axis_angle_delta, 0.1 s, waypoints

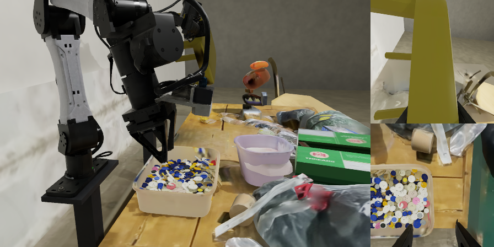R 251 -460 479, 32 0 -95, -4 -100 -2, 50. L 207 538 696, 16 98 -15, 98 -14 15, 46. Camera 358 -947 668, -14 95 -27, 99 14 0

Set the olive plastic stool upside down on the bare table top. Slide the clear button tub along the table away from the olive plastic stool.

right position: 0.1 -0.1 0.0; rotation: -0.88 -0.35 -0.33 0.3; gripper: 5.1
left position: 0.1 0.0 -0.2; rotation: -0.59 0.56 -0.58 0.6; gripper: 0.1
